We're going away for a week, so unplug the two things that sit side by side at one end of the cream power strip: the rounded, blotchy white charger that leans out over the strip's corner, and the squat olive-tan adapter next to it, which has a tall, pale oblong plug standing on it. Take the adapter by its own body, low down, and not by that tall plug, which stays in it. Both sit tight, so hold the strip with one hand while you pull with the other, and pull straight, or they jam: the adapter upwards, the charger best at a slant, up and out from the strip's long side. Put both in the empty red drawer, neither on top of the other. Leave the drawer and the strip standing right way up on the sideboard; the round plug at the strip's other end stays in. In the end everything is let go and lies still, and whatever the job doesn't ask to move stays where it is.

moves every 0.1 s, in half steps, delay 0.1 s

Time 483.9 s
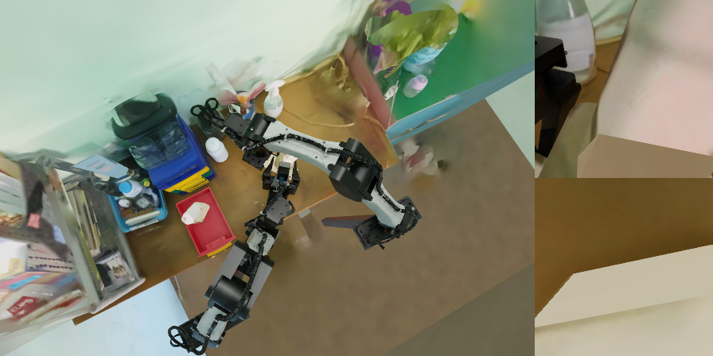C581 R498730302500600497553503585060 L517721298519520596598500480065

L500528488480504507500
L500526488483504506500
L500524488484502505500
L501524487484504505500
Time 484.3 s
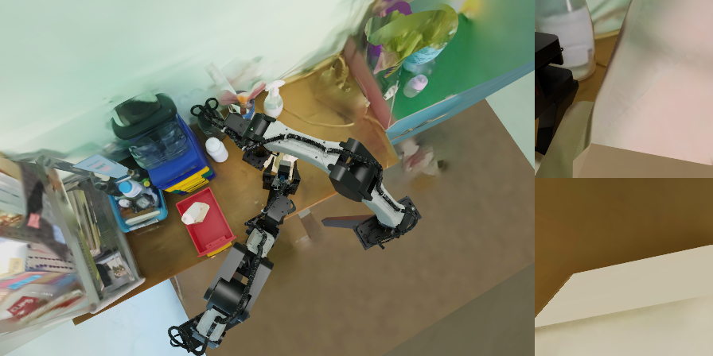C581 R498730302500600497553503585060 L517722298519523595598501480065

L500524488484502505500
L498524487484502505500
L498524487484504505500
L498524487484504505500
L501524487485504506500
L499524486485504506500
L498524487485504506500
L499524486484504505500
L501528487481504505500
L502532485478504506500
L502532485478504506500
